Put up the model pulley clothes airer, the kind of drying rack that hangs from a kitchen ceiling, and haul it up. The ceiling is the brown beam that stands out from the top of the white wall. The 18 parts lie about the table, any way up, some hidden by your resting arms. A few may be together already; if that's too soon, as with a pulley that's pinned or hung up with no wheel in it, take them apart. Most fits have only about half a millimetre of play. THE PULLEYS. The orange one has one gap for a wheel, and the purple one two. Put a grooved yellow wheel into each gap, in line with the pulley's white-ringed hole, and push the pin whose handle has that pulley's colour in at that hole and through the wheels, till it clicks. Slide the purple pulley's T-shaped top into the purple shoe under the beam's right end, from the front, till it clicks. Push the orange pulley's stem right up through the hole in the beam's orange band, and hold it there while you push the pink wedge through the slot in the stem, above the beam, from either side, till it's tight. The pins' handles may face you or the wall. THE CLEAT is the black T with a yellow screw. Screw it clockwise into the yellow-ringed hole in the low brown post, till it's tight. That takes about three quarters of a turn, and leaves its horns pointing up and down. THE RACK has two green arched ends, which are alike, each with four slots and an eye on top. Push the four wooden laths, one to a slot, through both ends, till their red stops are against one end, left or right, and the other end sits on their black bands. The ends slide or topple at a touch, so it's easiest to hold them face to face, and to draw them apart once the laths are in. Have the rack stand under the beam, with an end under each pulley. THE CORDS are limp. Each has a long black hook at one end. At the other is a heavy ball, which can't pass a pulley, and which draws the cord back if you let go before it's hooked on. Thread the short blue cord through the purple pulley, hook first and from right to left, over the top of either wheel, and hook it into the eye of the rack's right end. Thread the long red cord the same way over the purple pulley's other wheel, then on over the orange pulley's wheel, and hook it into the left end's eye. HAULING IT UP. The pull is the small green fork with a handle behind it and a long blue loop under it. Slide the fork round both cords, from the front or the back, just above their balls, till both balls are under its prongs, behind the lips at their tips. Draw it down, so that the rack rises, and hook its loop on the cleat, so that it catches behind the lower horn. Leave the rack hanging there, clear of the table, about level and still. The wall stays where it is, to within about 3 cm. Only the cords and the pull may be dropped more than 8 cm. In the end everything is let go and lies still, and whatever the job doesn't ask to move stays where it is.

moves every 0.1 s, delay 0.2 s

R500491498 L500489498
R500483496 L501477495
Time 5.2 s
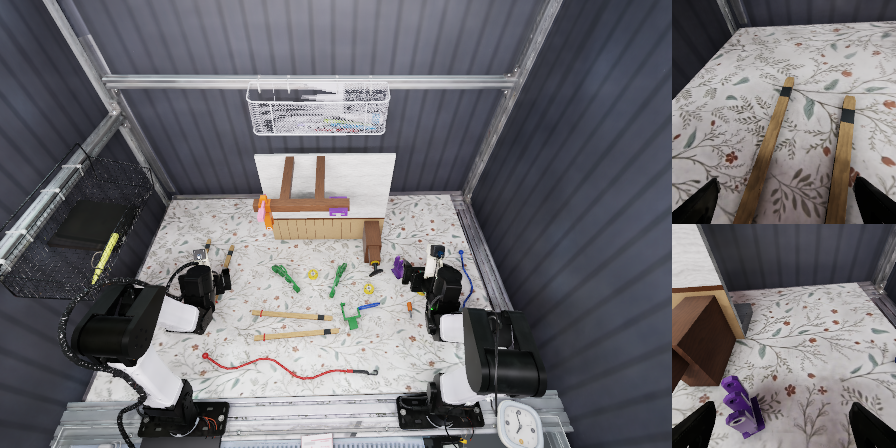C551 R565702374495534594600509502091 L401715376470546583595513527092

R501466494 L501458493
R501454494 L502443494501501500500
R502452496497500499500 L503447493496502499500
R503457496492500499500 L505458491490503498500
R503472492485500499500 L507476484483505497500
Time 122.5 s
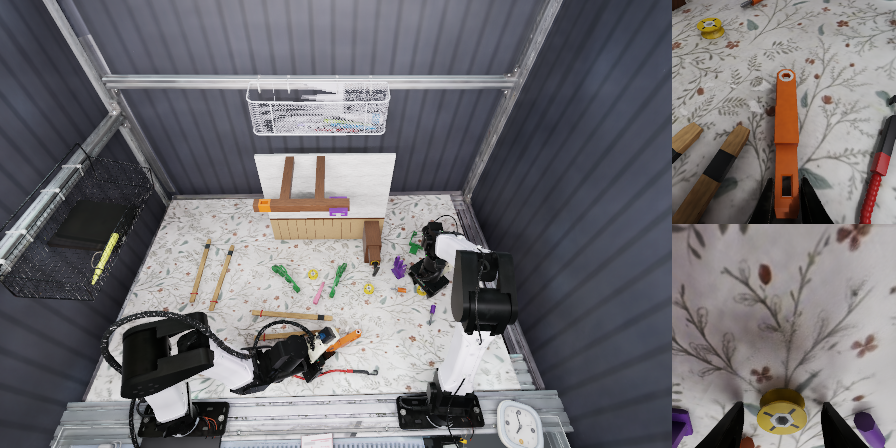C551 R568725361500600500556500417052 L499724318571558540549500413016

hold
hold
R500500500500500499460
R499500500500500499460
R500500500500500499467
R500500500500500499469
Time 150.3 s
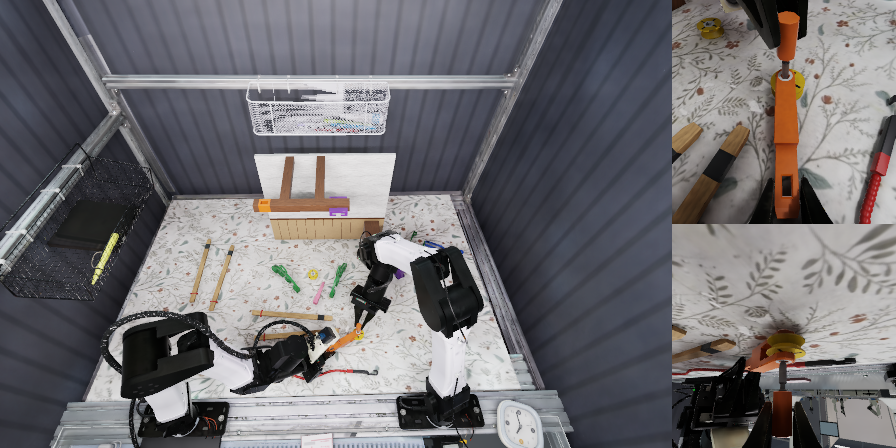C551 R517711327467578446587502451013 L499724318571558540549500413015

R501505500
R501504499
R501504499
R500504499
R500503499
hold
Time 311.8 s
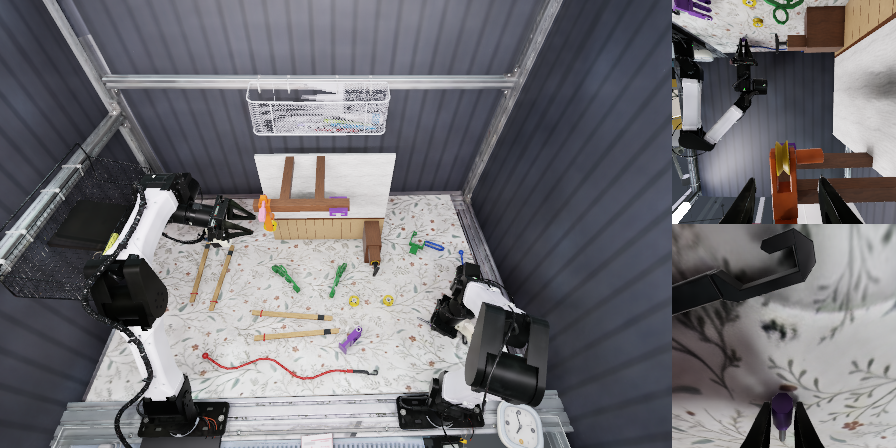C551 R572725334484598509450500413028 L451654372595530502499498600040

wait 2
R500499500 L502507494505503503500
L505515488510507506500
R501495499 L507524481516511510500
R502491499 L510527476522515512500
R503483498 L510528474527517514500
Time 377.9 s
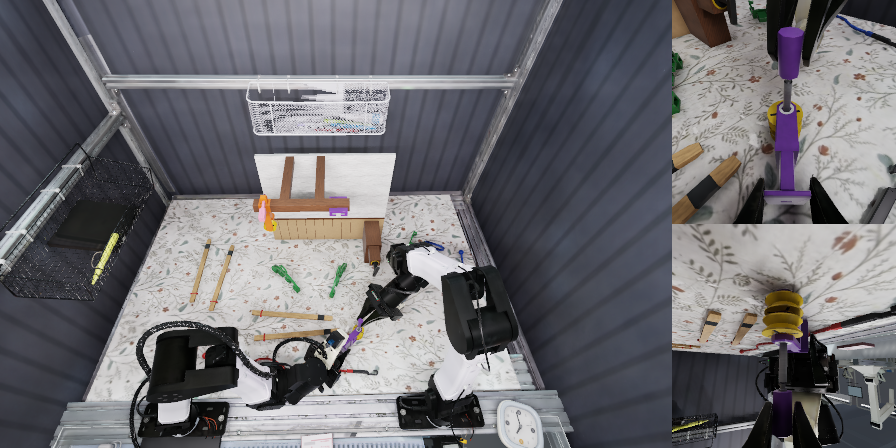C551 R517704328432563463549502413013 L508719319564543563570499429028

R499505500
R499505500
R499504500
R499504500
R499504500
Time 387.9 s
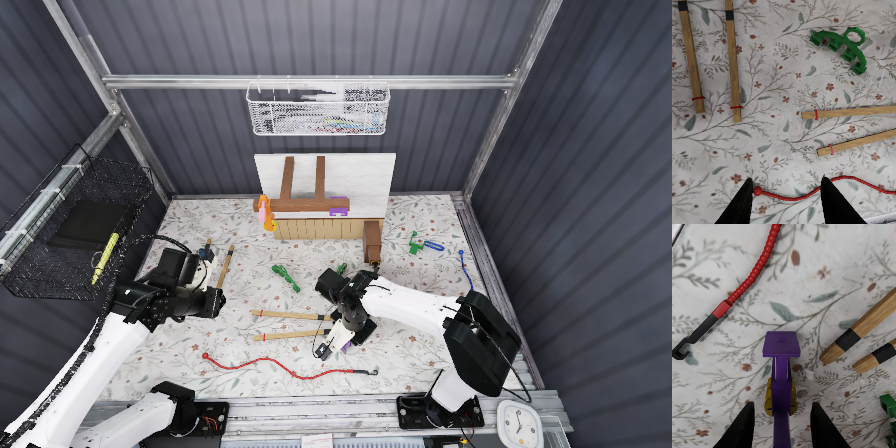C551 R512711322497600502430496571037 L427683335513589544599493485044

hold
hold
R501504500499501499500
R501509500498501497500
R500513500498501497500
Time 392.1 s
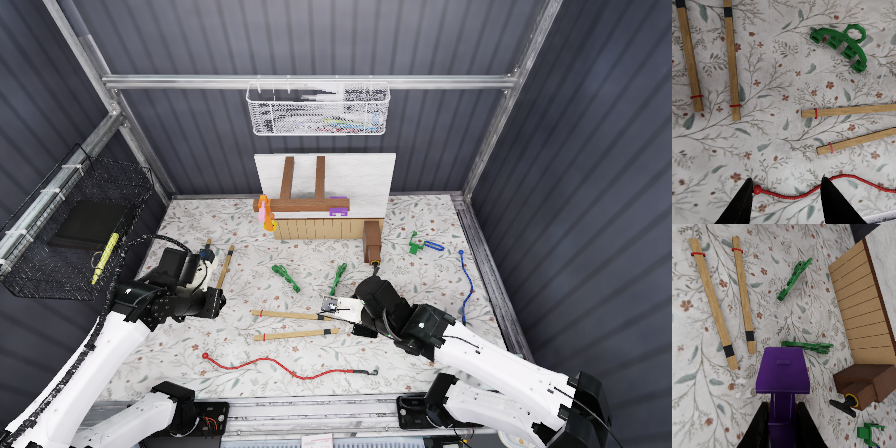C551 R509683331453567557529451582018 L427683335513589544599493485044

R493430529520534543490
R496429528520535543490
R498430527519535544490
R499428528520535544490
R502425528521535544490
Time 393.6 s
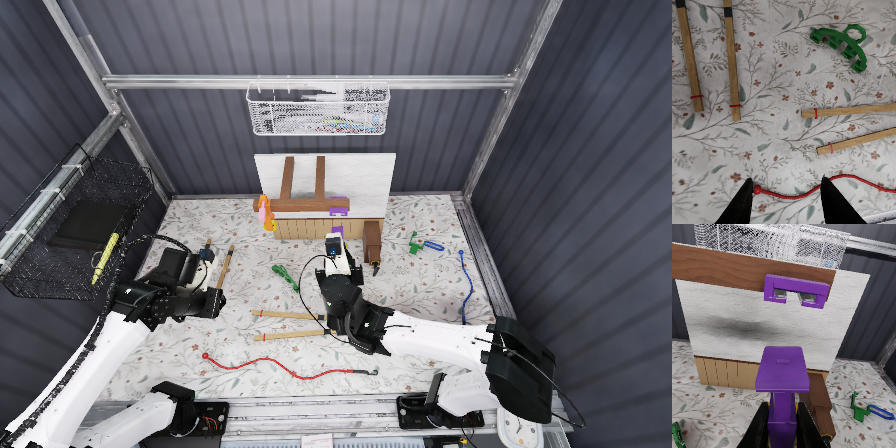C551 R504656357500506600599487501018 L427683335513589544599493485044

R499467502507500514490
R499467502507500513490
R500471502506500511490
R501480501504500508490
R502489500503500505490
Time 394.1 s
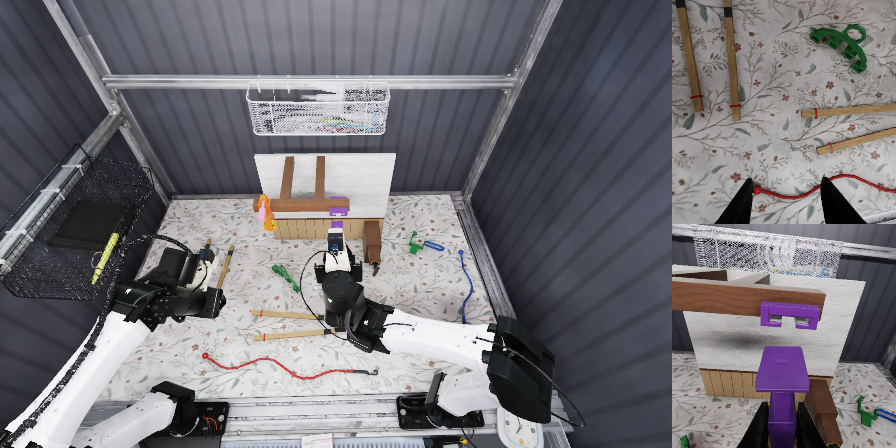C551 R503650357500502600600496500018 L427683335513589544599493485044

R502494500502499503490
R502496499
R502499499
R501501499
R501503499
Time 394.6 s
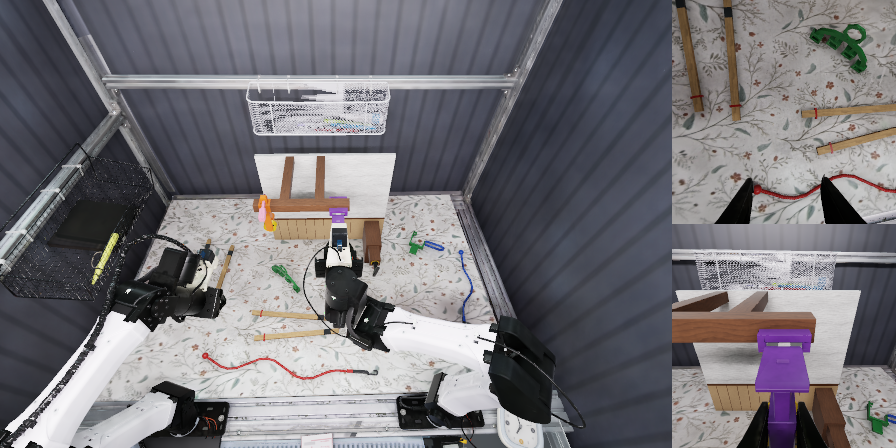C551 R503647358500499600600502500018 L427683335513589544599493485044

R500504500
R500505500
R501505500
R501504500
R501503499
R500501499
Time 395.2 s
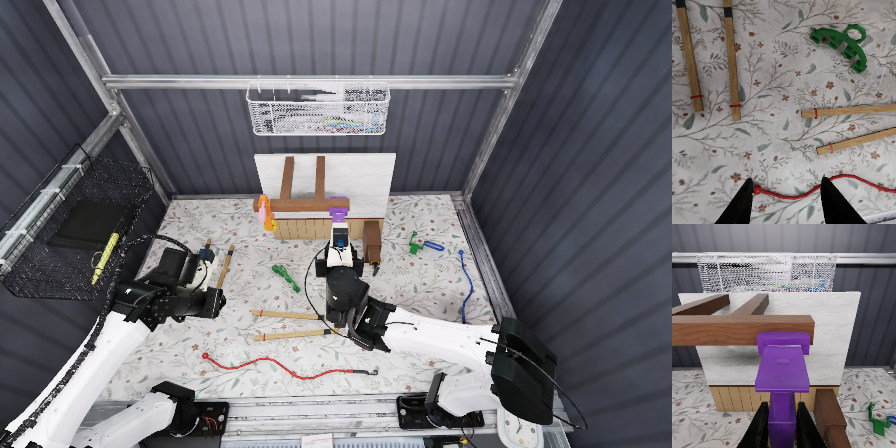C551 R503647358499499600600502501018 L427683335513589544599493485044

R500501500
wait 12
R500501501
R500501503
R500501504
R500501506
R498501506
R497501506
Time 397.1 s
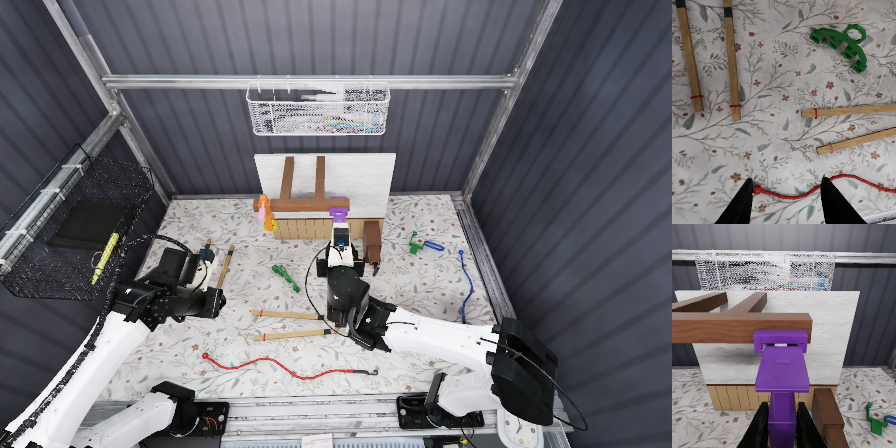C551 R504647358500499600600501500018 L427683335513589544599493485044

R500500506
R500500506
R500500505
R500500505
R499500504
R499500504
R500500503
R500500503
R500500503
R500500503
R500500503
R499500502
R499500502
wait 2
R499500501
R499499501
R500499501
R500499500
R500500500
R500500499
hold
R500501499
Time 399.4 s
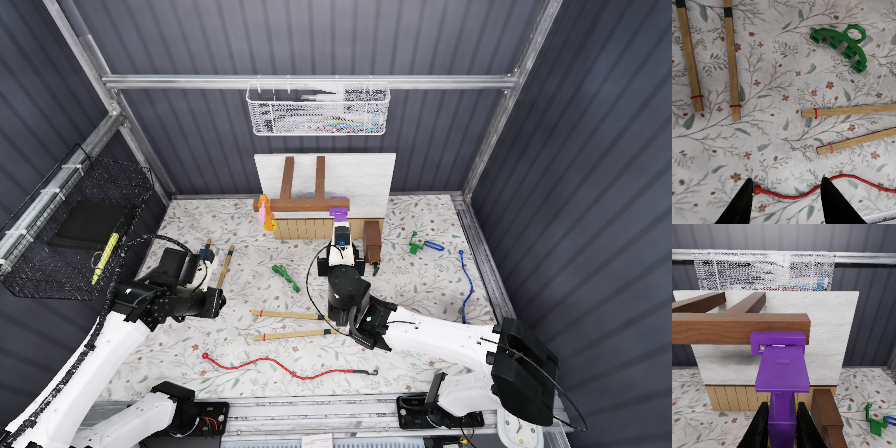C551 R504647358500499600600501500018 L427683335513589544599493485044

hold
hold
R499501499
R499501499
R498501499
R498501499
R498501499
R498500499
R498500500
R498499500
R498499500
R499498501
R499498501
R499498501
R500498501
R500498502
R500498502
R501498502
R501499502
R501499501
R501500501
R501500500
hold
R501501500
hold
R501502500
R500502500
hold
R499502499
R499502499
R499501499
R498501499
R498501500
R498500500
R498500500
R498500500
R498499500
R498499500
R499498500
R499498501
R499498501
R500498501
R500498501
R501498502
R501498502
R501498502
R502499501
R502499501
R502500501
R502500500
R502500500
R501501500
hold
R501501499
R500502499
hold
hold
R499501499
hold
hold
R498500499
hold
hold
R499499500
hold
R500498501
R500498501
R501498501
R501497500
R501497500
R501498501
R502498501
R502498501
R502498501
R502499501
R503499502
R502500502
R502500501
R502501501
R502501500
hold
R501501500
R501501500
R500501499
hold
R499501499
hold
hold
R499500499
hold
R499499499
hold
R499498500
R499498500
R500498500
R500498500
R500498500
R501498501
R501498501
R501498501
R502498501
R502499501
R502499501
R502500500
hold
hold
R502501499
R501501499
hold
R500502499
hold
hold
R499502499
R499501499
hold
R498500499
hold
R498500500
R498499500
R498499500
R499498500
R499498501
R499498501
R500498501
R500498501
R501498502
R501498502
R501498502
R501499502
R502499502
R502499502
R502500501
hold
R501501500
hold
hold
R500502499
R500500500
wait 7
R500500498
R499500496
R499500496
R500500496
R500500495
R500500493
R501500494
R501500494
R502500494
R502500494
R502500495
R502500495
R502500495
R503499497
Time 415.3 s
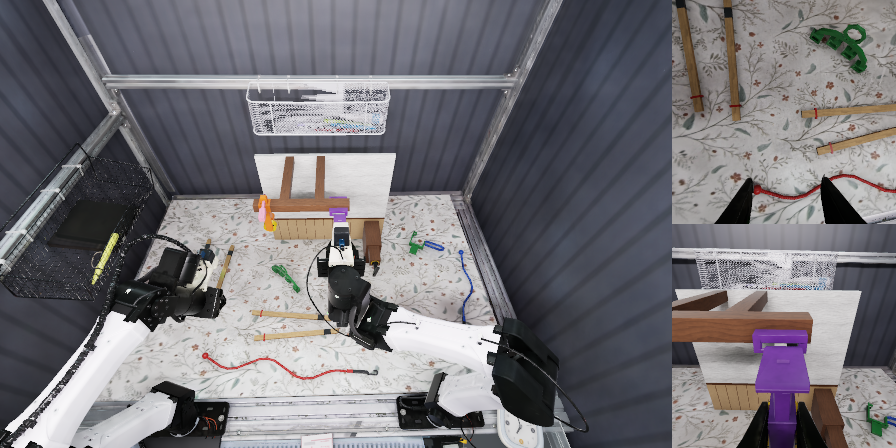C551 R504647358498500600600500502018 L427683335513589544599493485044

R504498498
R503498500
hold
hold
hold
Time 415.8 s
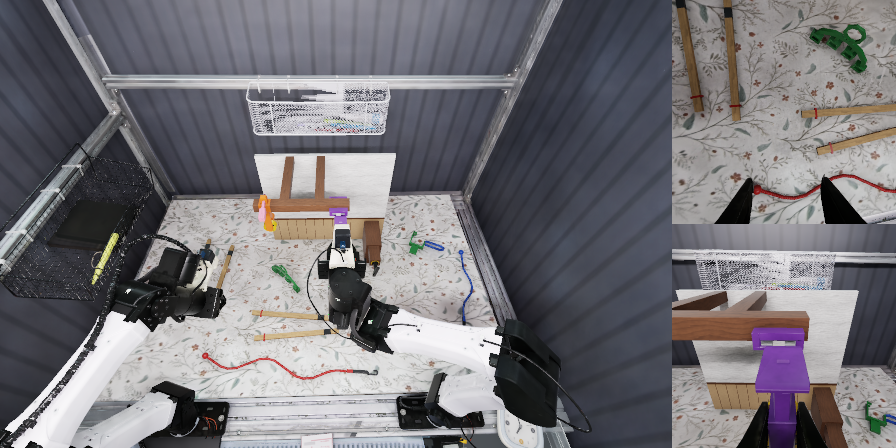C551 R504647357500499600600501500018 L427683335513589544599493485044

hold
R500500500
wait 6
R499500501
R497501501
R496501502498500499490
R495501503
R495501503
R495498503
R495498502
R496497503
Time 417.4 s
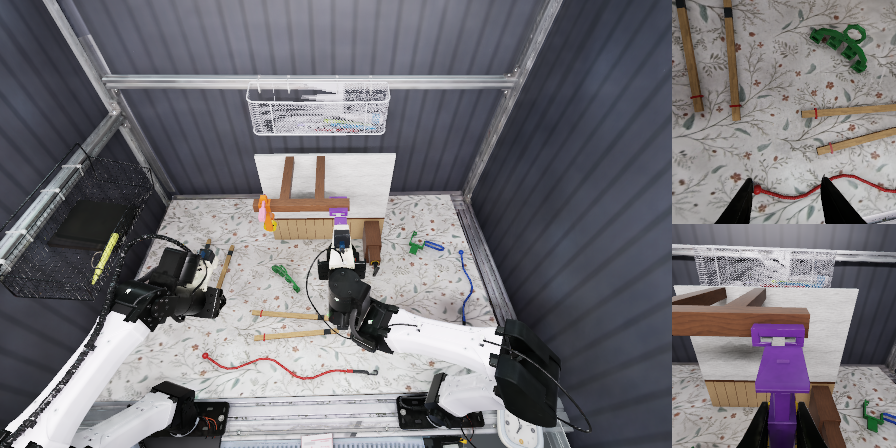C551 R504648357500500600600499500018 L427683335513589544599493485044

R495497503
R495497502
R496498502
R497501501
R498502501
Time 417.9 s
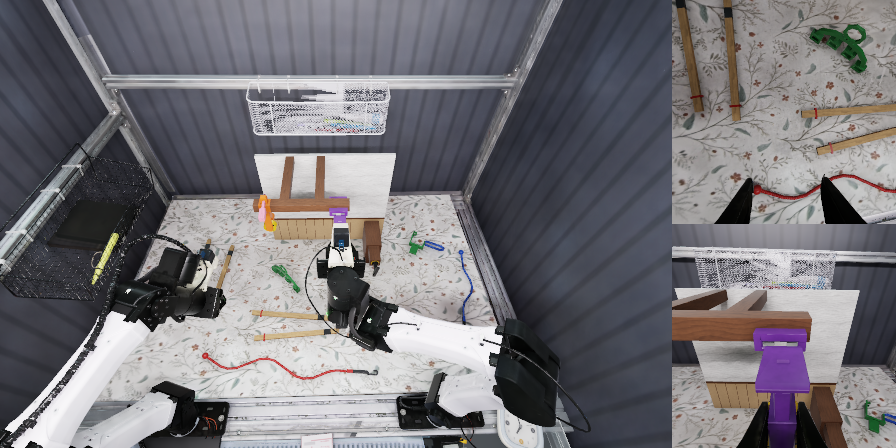C551 R504647357500500600600501500018 L427683335513589544599493485044

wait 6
R500499501
R500500503
R501500505
R501500505
R500500506
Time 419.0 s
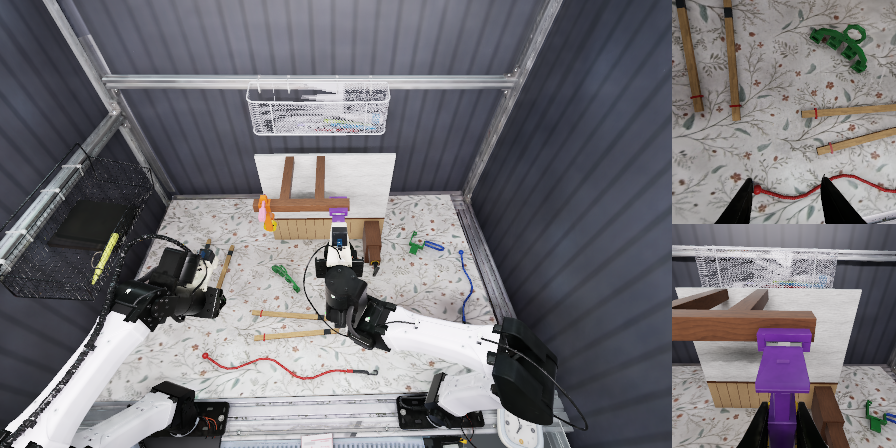C551 R503647358500501600600500500018 L427683335513589544599493485044

R499499505
R499500506
R499500506
R500500506
R499500506
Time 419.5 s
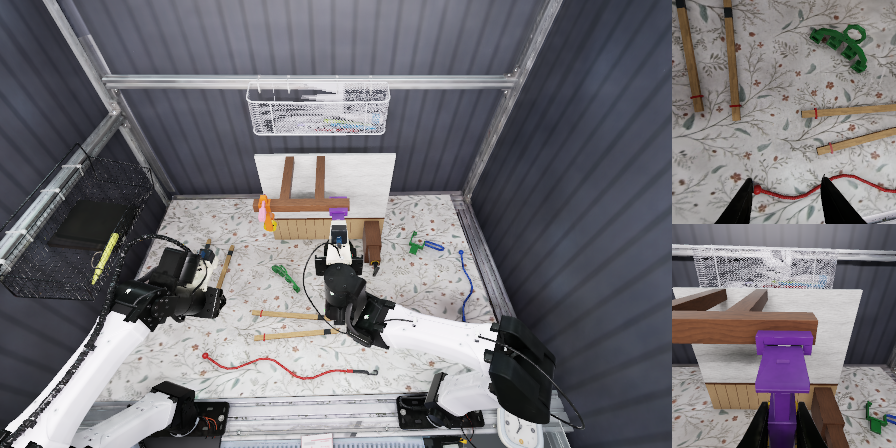C551 R503647359500501600600500500018 L427683335513589544599493485044

R499501505
R499501506
R499500506
R499500507
R499501506
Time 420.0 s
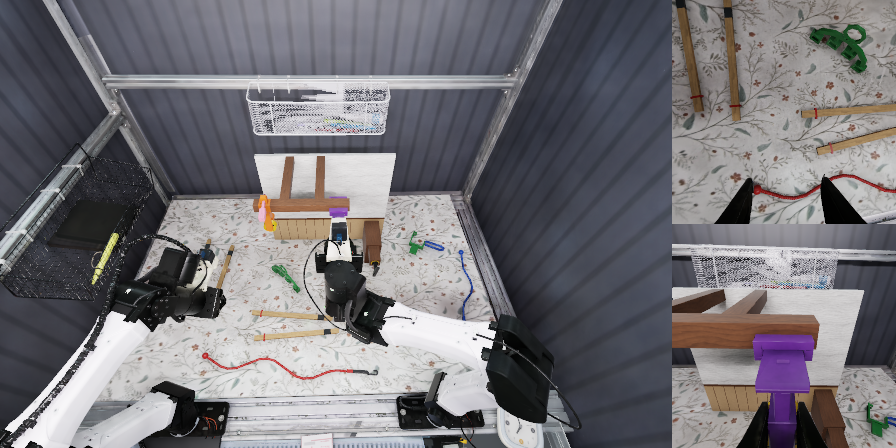C551 R503647361500501600600500500018 L427683335513589544599493485044

R499501505
R499501505
R499501506
R499501507
R499501507
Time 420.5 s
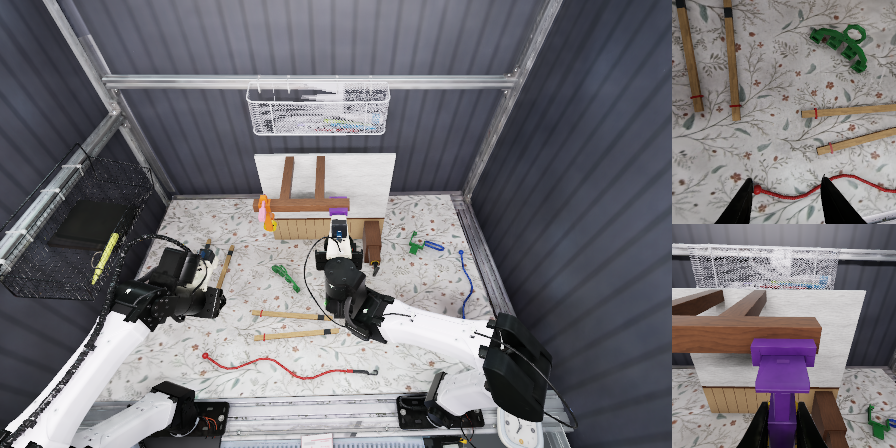C551 R503647363500501600600500500018 L427683335513589544599493485044

R499501507
R499501507
R499501507
R500500506
R500500505
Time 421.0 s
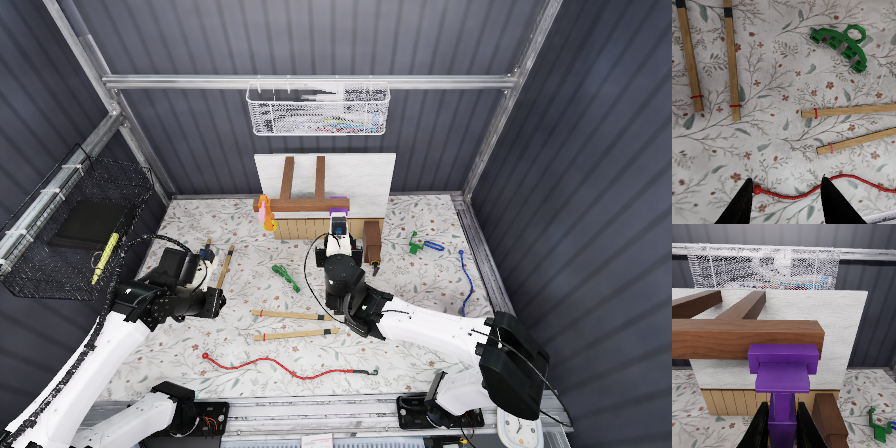C551 R503647365501501600600500499018 L427683335513589544599493485044

R500500505
R500500504
R500500504
R500500504
R500500505
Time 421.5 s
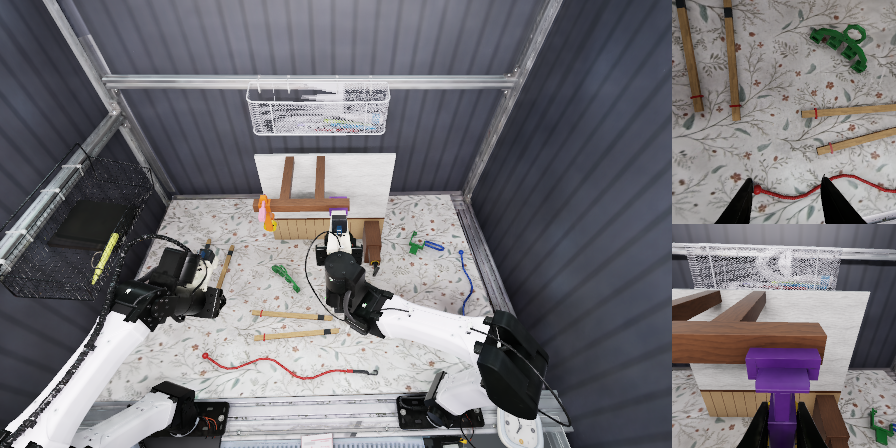C551 R503647365500501600600500500018 L427683335513589544599493485044

R500500504
R499501503
R500501502
R500501503
R499501503
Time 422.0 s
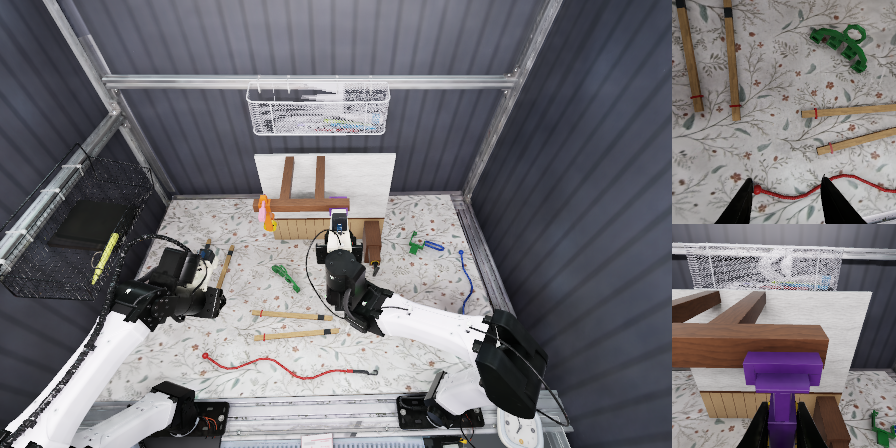C551 R503647367500501600600500500018 L427683335513589544599493485044

R499501503
R499501502
R499501502
R499500502
R500500503
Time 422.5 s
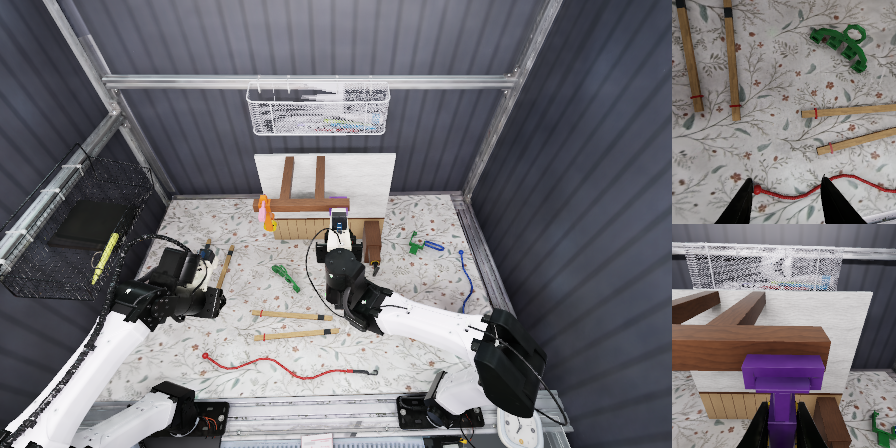C551 R503647367500501600600500500018 L427683335513589544599493485044

R500500503
R500500502
hold
R500500502
hold
hold
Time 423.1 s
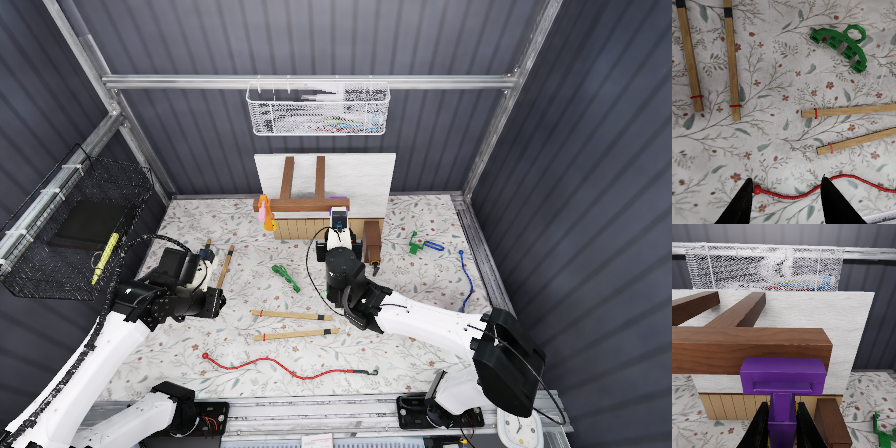C551 R503647368499501600600500501018 L427683335513589544599493485044

R500500501
R500500501
R500500502
hold
R500500502
hold
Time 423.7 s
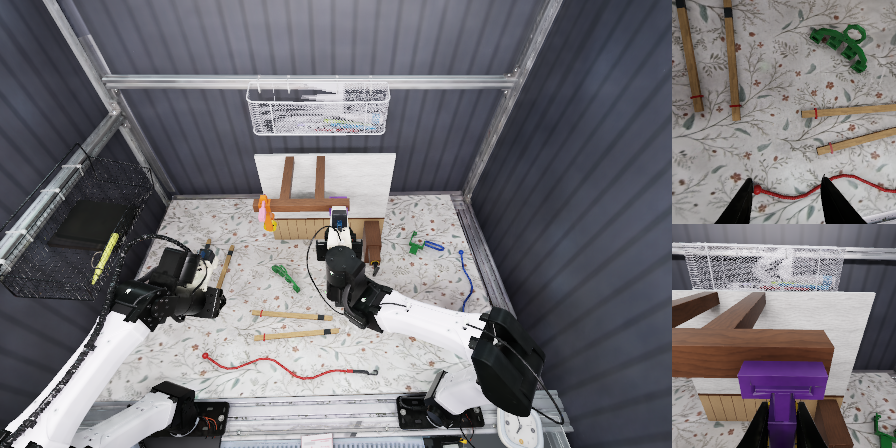C551 R503647369499501600600500501018 L427683335513589544599493485044

R500500501
R500500502
R500500502
R500500502
R500500502
hold
hold
R500500501
hold
hold
hold
R500500500
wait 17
R500500500500500500516
R500500500500500500516
R500500500500500500514
R500500498
R500499497
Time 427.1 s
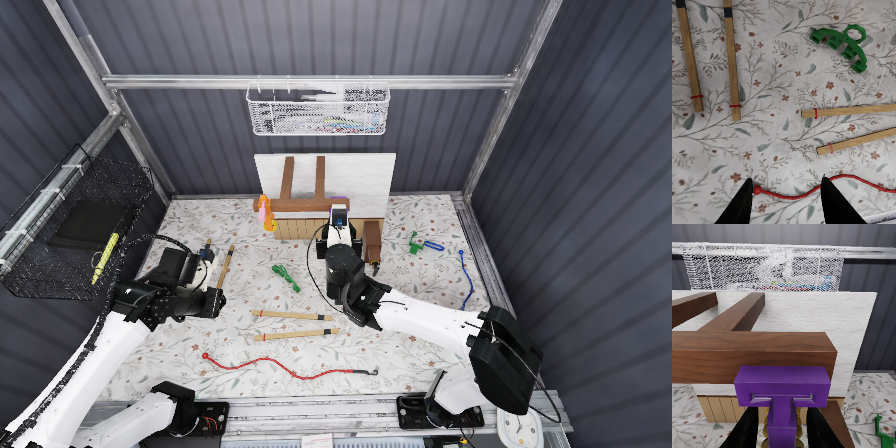C551 R503647370500501600600500500032 L427683335513589544599493485044

R500500497
R501500497
R501500497
R502500494
R502500490
R502500482
R504501476
R506503466
R508505460
R513518466495493494521
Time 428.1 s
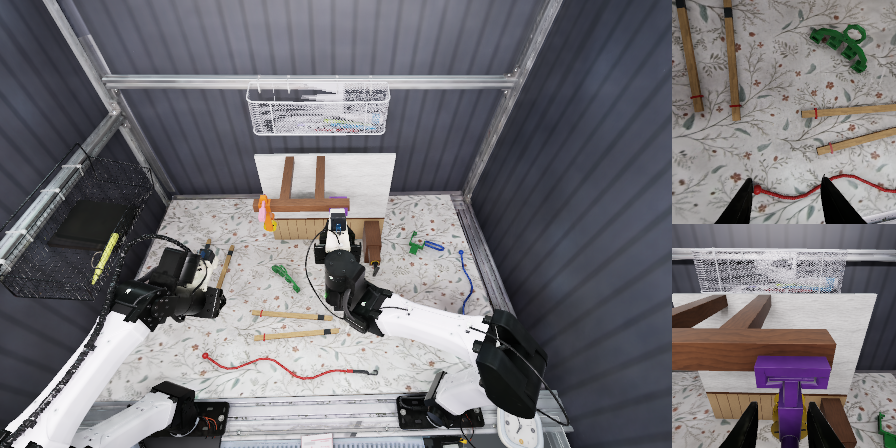C551 R502646365497500600600502503032 L427683335513589544599493485044

R520531475491484489521
R523545486486477486511
R517556491482472485500
R506562495481469484500
R499565496480468483500
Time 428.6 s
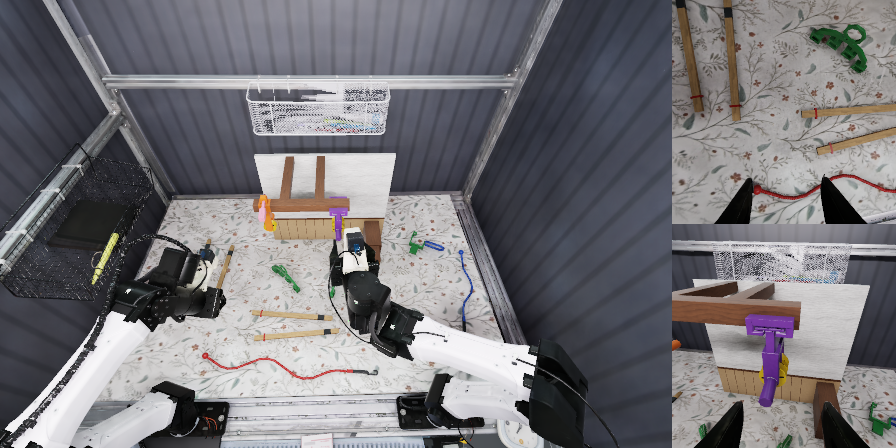C551 R509649354484505599599498516053 L427683335513589544599493485044

R497563495481467483500
R496558493482466485500
R498555490483465486500
R498554489483464487500
R499558488482462485500
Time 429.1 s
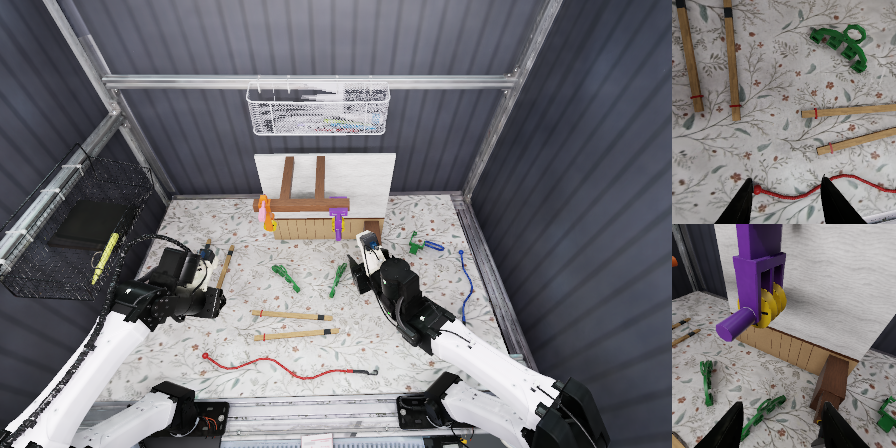C551 R517668358457531585587490548053 L427683335513589544599493485044

R499563488480460483500
R499559490480458484500
R498549492481456487500
R485538505486462493500
R472532514488468498500
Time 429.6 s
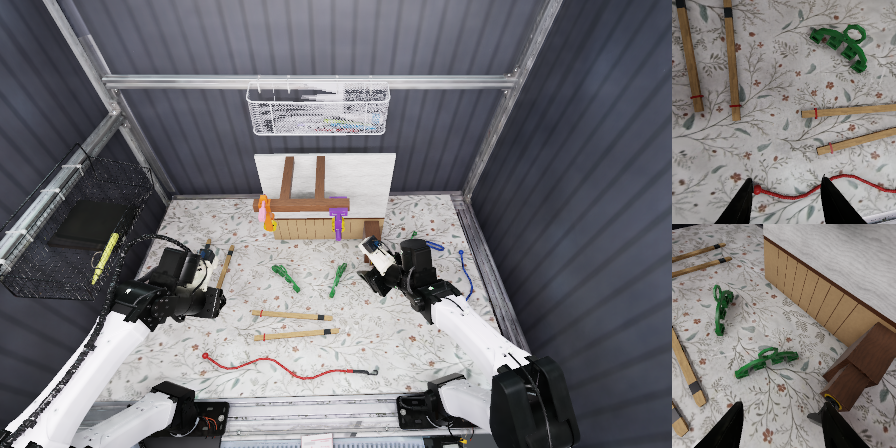C551 R522689361439559553561492579053 L427683335513589544599493485044

R464531511492478501500
R463532505495485502500
R469529497497491502500
R476524499498495503500
R486516499499497503500
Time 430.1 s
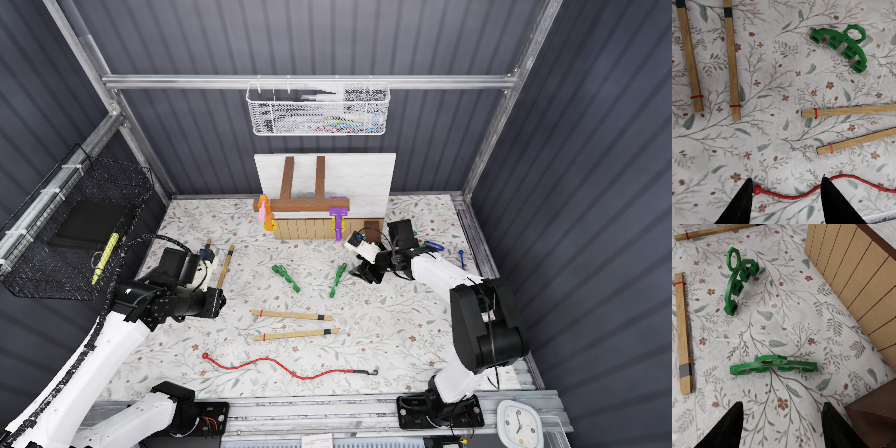C551 R512701369431565531540499592053 L427683335513589544599493485044

R493511497498498502500
R497509493496499501500
R497511490495499501500
R498511490494498501500
R498512489494498500500
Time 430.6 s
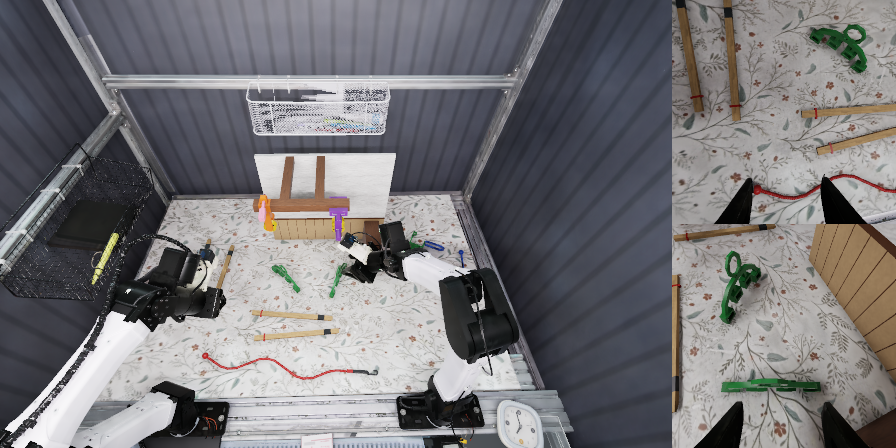C551 R510703371430563532539496592053 L427683335513589544599493485044

R498512489494498500500
R499510490495499500500
R499506492496499500500
R500503495
R500501497
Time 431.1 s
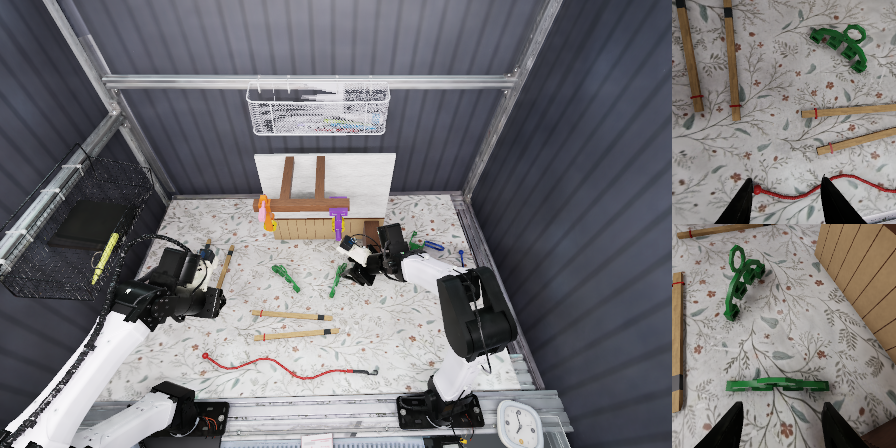C551 R509705370429564530538499592053 L427683335513589544599493485044

hold
hold
hold
hold
hold
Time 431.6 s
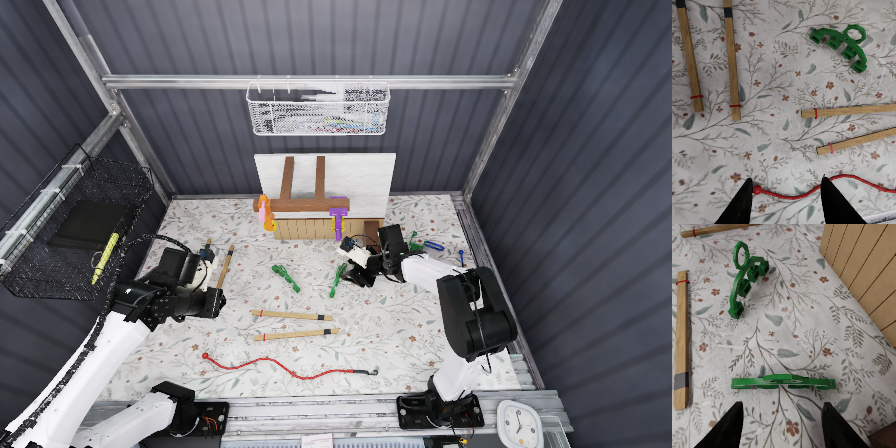C551 R509705369429564528538501593053 L427683335513589544599493485044

R497502502
R494504503
R491507504
R491507507
R492504509503501501500
R494502511504501500500
R494500512505502500500
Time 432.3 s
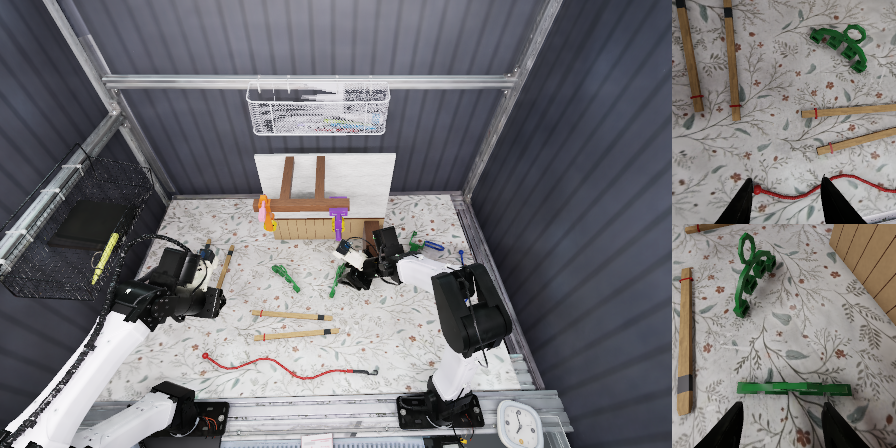C551 R506709367428565525536504593053 L427683335513589544599493485044

R493501512505502500500
R496499512505502500500
R497499513505502499500
R498499513505502499500
R499498513505502499500
